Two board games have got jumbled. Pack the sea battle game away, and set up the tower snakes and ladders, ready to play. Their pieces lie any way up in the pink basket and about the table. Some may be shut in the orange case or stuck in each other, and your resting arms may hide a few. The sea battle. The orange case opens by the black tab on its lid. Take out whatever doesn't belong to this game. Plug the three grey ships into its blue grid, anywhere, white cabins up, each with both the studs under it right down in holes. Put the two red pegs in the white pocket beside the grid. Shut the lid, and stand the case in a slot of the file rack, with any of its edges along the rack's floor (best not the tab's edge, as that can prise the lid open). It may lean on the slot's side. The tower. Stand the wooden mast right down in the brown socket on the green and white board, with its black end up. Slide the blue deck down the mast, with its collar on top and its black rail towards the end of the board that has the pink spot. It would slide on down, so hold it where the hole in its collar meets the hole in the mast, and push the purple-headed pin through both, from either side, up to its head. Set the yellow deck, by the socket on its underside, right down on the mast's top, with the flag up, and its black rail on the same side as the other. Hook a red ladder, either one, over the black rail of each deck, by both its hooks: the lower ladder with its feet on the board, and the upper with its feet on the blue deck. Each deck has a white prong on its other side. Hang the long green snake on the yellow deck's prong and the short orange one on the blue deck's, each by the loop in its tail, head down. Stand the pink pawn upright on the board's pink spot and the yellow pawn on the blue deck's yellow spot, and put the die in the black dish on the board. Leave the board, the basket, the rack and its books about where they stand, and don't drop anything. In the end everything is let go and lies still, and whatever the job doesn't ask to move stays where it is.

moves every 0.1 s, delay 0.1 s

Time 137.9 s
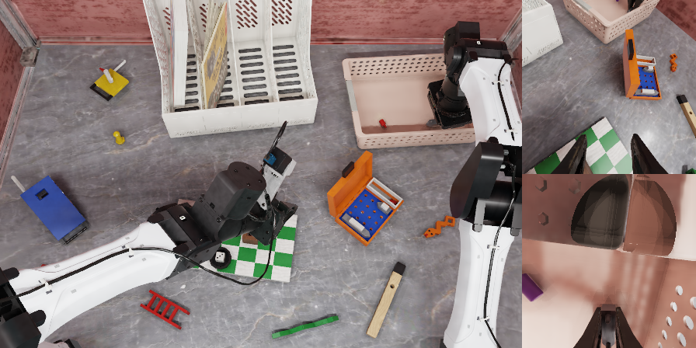C565 R600709379518598511518507402013 L511684321559567545573481434043

hold
R500487501503500499490 L495487497489496498500
R500474502505500499490 L490474494479491495500
R496453499510496497490 L483456493467486491500
R492439496514492495490 L478445490461483487500
R483429489519485491490 L473443484456481486500
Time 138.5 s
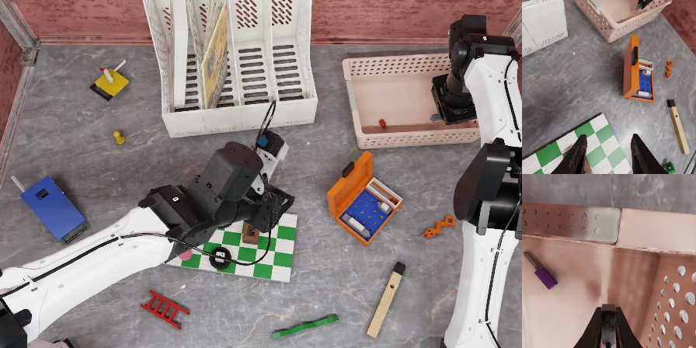C565 R600699376520597515520512403013 L508674324559572537577463449043

R474424491525479489490 L470448478452481487500
R463429489530474486490 L470454473449482487500
R458433490533471485490 L470457471447483487500
R456441488536469484490 L473462471446483487500
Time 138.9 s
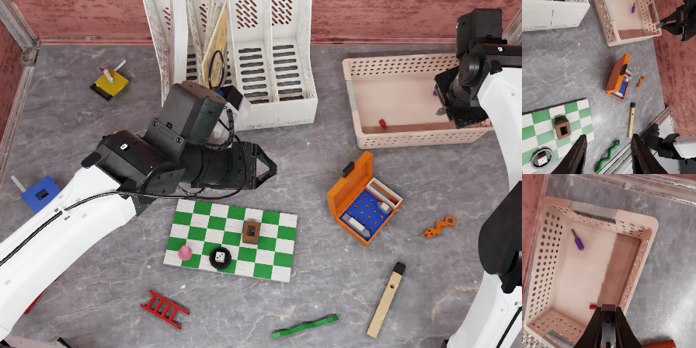C565 R589675366523588542543530415013 L499655325565573522576437484043

R454445489537468483490 L476467471444483487500
R452450487539468483490 L479469471444484487500
R449451487540468483490 L481467471444483486500
R446454485540468483490 L486467472446483485500
